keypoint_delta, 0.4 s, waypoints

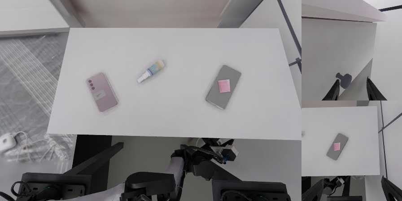R 363 85 40, 2 88 48, 100 0 -4, 92. L 333 505 -58, 81 -7 58, 58 2 -82, 42. Camera 553, -1 98 21, 100 1 0

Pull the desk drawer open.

R500500500 L499500508497499503502501496
